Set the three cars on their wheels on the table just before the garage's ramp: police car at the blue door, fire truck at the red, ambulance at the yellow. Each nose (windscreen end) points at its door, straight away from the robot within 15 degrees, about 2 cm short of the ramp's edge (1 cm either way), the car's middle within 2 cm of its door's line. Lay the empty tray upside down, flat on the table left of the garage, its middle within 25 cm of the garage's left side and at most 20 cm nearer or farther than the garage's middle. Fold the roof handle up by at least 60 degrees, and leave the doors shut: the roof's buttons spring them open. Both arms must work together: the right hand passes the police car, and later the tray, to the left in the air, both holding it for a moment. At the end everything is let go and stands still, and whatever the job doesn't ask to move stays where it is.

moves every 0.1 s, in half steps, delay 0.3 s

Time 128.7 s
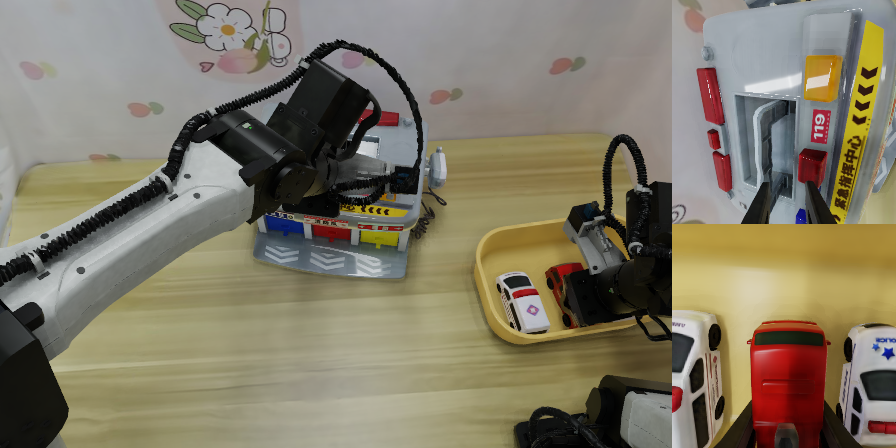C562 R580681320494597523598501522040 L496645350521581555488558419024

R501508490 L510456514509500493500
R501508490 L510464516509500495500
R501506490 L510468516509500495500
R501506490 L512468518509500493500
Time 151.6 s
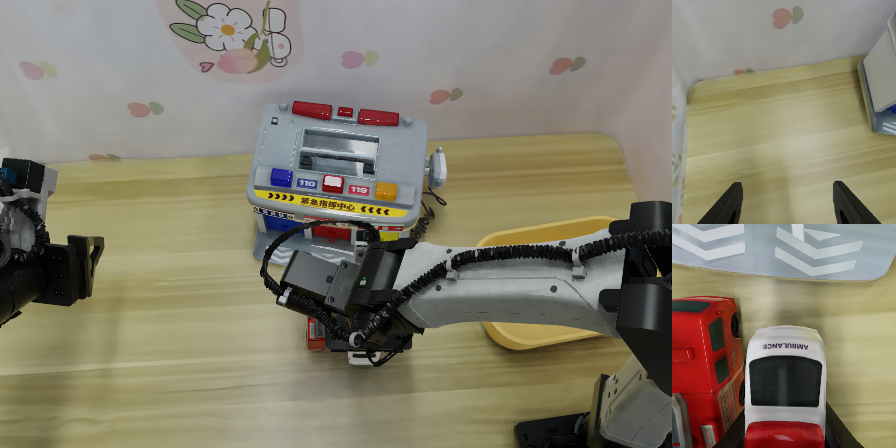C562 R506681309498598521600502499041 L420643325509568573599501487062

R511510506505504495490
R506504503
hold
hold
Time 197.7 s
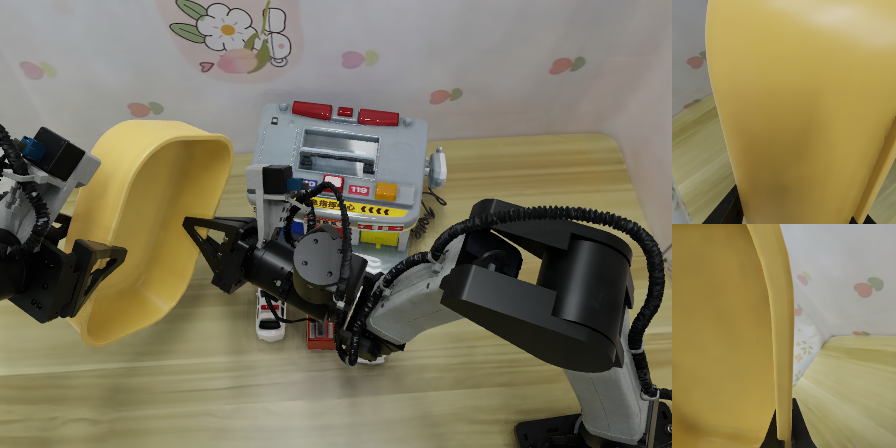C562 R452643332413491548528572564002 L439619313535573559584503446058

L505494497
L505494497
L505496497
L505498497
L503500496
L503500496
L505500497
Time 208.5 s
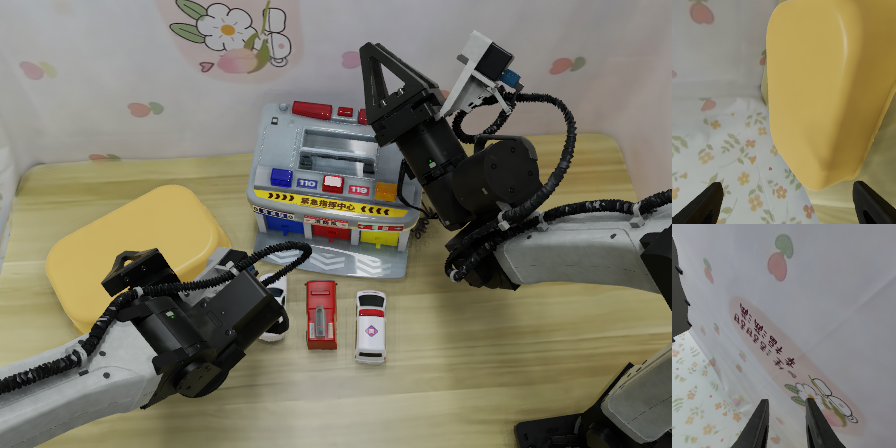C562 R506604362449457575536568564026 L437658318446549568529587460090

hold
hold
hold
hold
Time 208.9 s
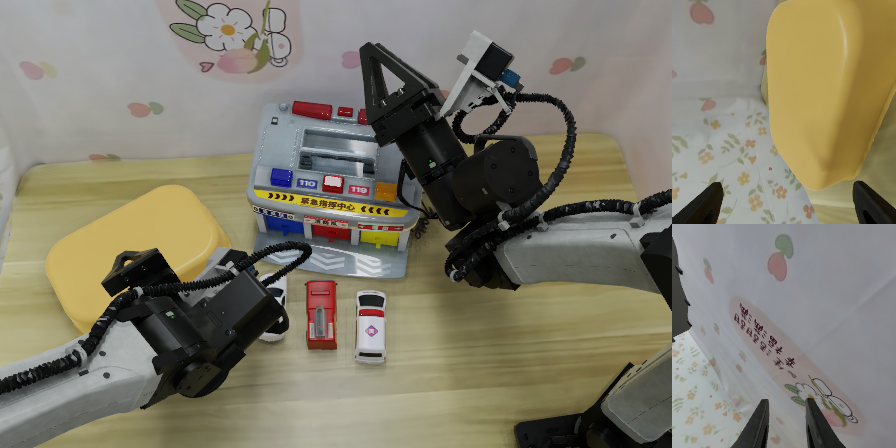C562 R506604362449457575536568564026 L437658318446549568529587460090

hold
hold
hold
hold
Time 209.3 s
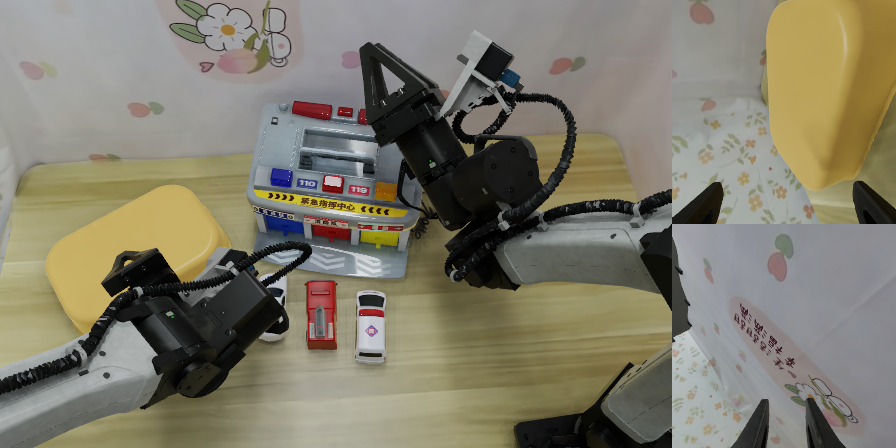C562 R506604362449457575536568564026 L437658318446549568529587460090

done
